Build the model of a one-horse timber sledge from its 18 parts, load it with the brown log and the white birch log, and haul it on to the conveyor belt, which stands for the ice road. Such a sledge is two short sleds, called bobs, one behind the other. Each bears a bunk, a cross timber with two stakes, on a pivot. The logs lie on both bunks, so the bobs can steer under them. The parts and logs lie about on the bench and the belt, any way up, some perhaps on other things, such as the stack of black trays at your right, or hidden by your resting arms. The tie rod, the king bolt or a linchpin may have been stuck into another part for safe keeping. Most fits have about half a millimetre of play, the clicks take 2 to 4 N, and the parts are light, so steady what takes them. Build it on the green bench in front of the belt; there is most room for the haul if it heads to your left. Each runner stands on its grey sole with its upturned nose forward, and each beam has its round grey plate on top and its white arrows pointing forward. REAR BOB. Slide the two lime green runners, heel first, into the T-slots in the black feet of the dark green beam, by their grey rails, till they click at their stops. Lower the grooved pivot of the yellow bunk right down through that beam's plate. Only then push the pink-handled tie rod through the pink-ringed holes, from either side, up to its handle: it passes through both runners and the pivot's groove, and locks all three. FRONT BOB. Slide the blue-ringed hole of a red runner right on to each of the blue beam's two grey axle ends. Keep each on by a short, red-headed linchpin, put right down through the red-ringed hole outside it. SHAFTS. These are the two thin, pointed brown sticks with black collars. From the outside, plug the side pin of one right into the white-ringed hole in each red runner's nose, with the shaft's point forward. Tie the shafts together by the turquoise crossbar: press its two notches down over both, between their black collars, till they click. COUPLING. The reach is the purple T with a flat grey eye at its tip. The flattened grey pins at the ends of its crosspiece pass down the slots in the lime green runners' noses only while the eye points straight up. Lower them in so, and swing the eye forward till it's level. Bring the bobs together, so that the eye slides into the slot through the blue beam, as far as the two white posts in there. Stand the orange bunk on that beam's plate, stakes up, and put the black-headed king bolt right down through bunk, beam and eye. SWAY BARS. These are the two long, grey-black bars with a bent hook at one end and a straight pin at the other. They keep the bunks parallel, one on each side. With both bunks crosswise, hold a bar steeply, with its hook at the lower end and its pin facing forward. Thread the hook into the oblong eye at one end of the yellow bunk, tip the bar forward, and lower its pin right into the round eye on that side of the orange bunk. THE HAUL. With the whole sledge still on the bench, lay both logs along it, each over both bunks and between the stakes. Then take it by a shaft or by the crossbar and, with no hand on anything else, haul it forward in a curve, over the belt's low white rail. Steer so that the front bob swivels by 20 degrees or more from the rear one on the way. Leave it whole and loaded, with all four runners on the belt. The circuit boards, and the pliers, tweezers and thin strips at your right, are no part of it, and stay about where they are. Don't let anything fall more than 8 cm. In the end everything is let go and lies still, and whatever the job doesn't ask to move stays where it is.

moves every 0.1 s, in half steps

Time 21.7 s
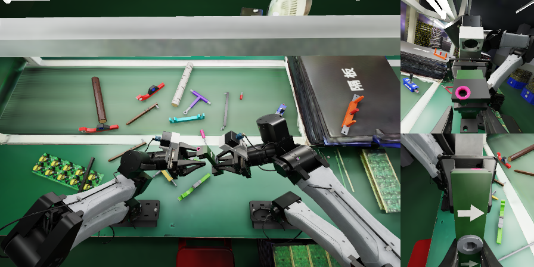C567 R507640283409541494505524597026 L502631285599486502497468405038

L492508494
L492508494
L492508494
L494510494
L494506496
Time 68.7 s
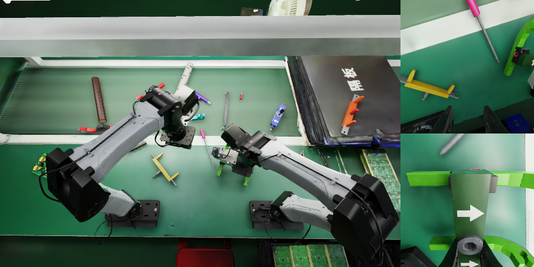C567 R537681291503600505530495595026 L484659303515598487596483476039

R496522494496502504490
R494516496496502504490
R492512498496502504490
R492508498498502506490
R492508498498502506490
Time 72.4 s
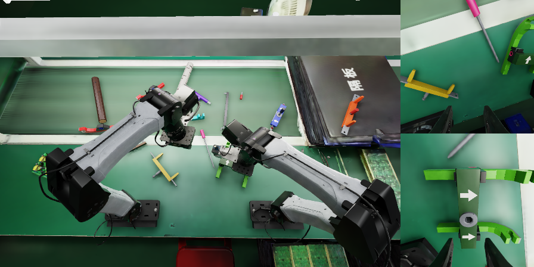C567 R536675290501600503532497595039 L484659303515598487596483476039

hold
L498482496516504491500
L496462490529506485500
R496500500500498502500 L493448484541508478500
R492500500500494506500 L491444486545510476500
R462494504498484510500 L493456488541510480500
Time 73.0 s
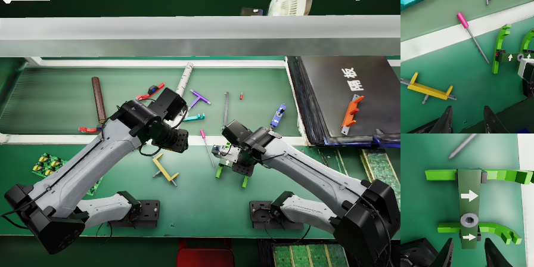C567 R536675290500600502531498595039 L482648300529596506592474471039

R432488511499472516500 L496466492537510484500
R427488513499470516500 L498480494530510491500
R418490512497466516500 L498478496530508491500
R416492512495466516500 L496474496532508489500
R424492509497468514500 L498478496528508489500
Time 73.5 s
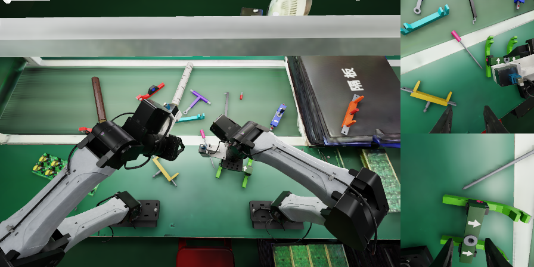C567 R522672293490599500515501599039 L480640297540589524588471462039

R422492509497466516500 L498472496532508489500
R418492510497464516500 L500470496533508486500
R422494511497468514500 L500476498530508489500
R418498512497466516500 L500470498532508489500
R414500510497464518500 L502464500533508486500
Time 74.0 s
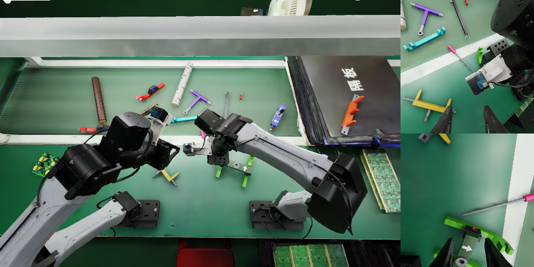C567 R507669296481598497496503600039 L478632294550578538583469454039

R422502507497466516500 L502472500530506489500
R414506510497464518500 L500466500533506486500
R412510510497462518500 L502462500535506486500
R420512508497466518500 L504466502534506488500
R416518508497464518500 L504464504533506486500
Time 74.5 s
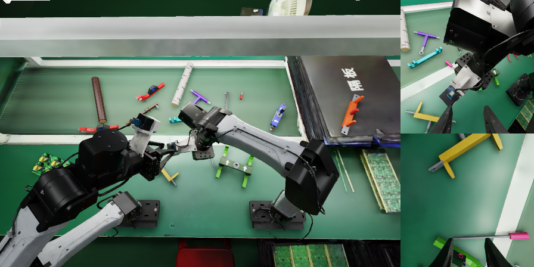C567 R492669300472596491476503597039 L476623290560563550578470445039

R414522506495462518500 L502460504535506484500
R420522506497466518500 L502462504533504486500
R418530504495464518500 L502460498533506484500
R418534502495462518500 L502464496531506485500
R422532503495466516500 L502472496527504487500
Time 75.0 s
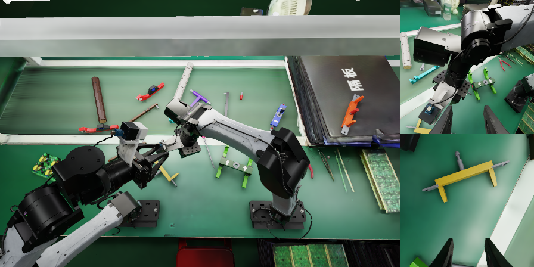C567 R476673303466592483457501590039 L474616287567547557573472437039

R424538499493464514500 L506478502520504493500
R426538495493464514500 L510488510514502497500
R432536495493466514500 L511494516508500500500
R444536493492472510500 L511496516508500500500
R456532494494478508500 L511496514508500500500
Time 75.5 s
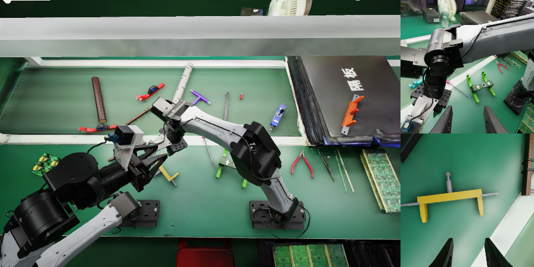C567 R464677305461589476443497582039 L474614286569543558571473435039

R460528496494484506500 L511498514506500500500
R468526495494486504500 L509498512
R474528493494488502500 L506500510
R480528491494490502500 L504502506
R481528489494490500500 L502504504
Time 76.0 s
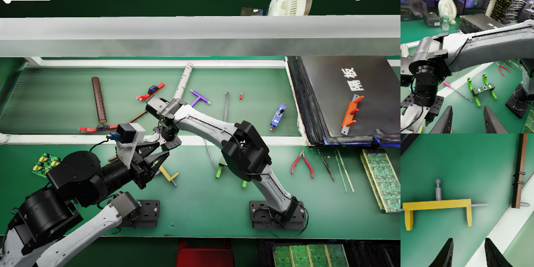C567 R457679308459587474438494578039 L475614288569541559571475434039

R482528491494490500500
R480526491494492500500
R484528491494492500500
R491526486494494498500
R493526486494494498500
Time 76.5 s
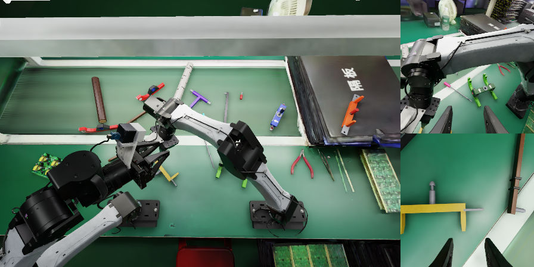C567 R454680308458587473436493577039 L475614288569541560571475435039

R497524486494494498500
R497524486494496498500
R497524486494496498500
R497524486494496498500
R497522488494496498500
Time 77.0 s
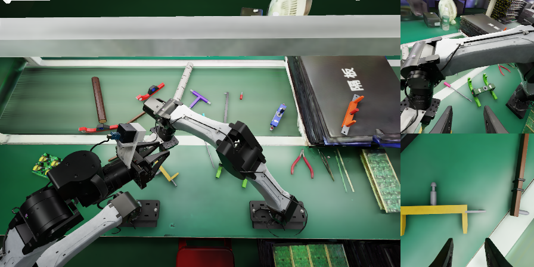C567 R454681307459587472435494576039 L475614288569541560571475435039

R500516492
R500506496
hold
hold
hold
hold
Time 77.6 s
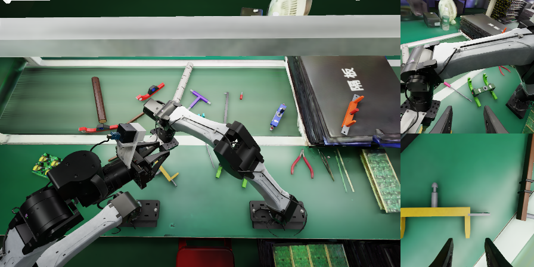C567 R453683306459586470435496576039 L475614288569541560571475435039

R492514500502500502489
R488526499504500502489
R486534497502500502494
R492542494
R496544494
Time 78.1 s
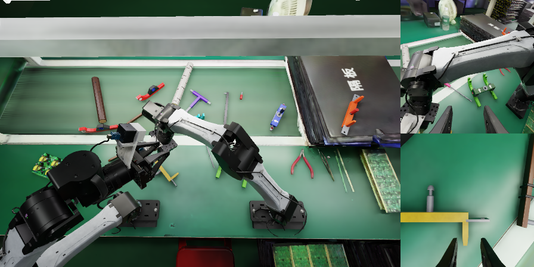C567 R451686306458586470434494575029 L475614288569541560571475435039

R500540494498502496500
R500536496
R500532494
R500526496
R502528494498504494500
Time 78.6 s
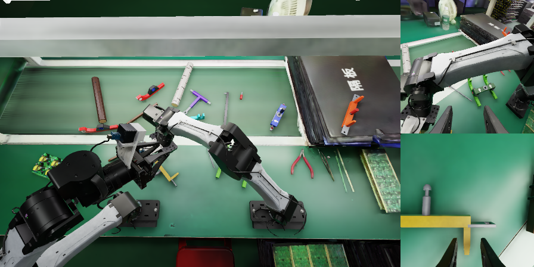C567 R451689305459586470433494574029 L475614288569541559571475435039

R502530494498504494500
R504528496498504494500
R506524498498504494500
R506520500498504494500
R506518500498504496500
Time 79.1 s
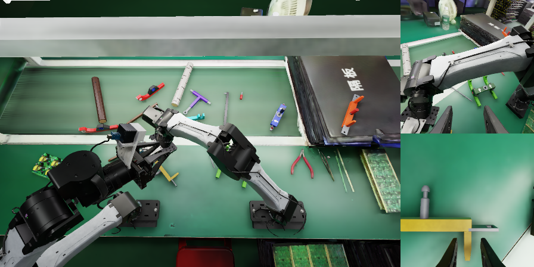C567 R451691304459586469433495574029 L475614288569541559571475435039

R506518500498504496500
R506516500
R506514500
R504510500
R504506500
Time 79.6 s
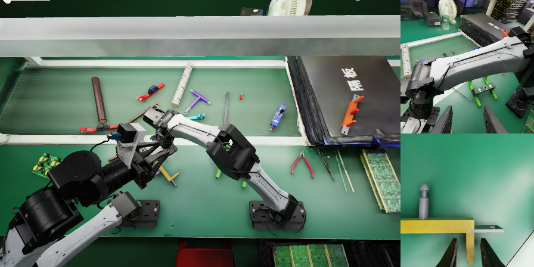C567 R451693304460586469434496575029 L475614288569541559571475435039

R502502502
hold
hold
hold
R500500502502500500471
R500500502502500500471
